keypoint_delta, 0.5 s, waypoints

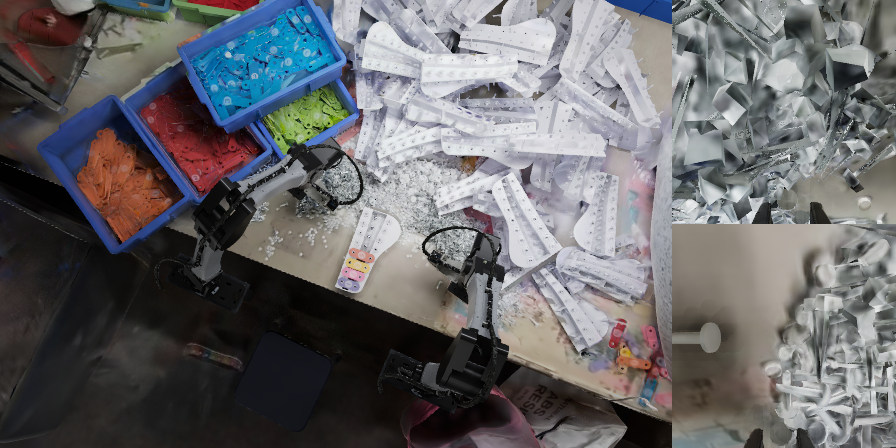R 338 1383 90, 7 100 -5, 60 0 80, 18. L -95 1382 364, -15 98 10, -62 -2 -78, 20. Camera 1408, 0 98 18, 100 0 0

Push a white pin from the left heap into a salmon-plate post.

R500506499498501497504501504 L497508501506502505501500498
